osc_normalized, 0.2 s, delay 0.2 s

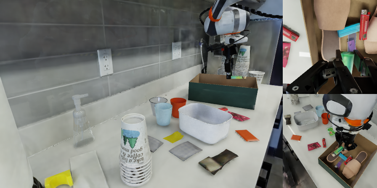R 513 -393 146, -9 -5 -99, 31 -95 2, 23. Camera 84 534 373, 75 -58 -32, -62 -79 -4

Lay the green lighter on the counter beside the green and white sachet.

[0.012, 0.272, -0.037, 0.012, -0.005, 0.303, 0.99]
